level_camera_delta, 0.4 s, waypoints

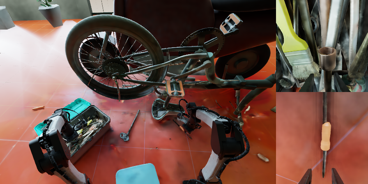R 341 845 410, -1 100 -3, 85 2 53, 31. L -441 815 351, 1 100 -1, 71 -1 -71, 32. Camera 887, -1 72 69, 100 2 0

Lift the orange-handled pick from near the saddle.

R501535505502500500499 L500500500500500500501
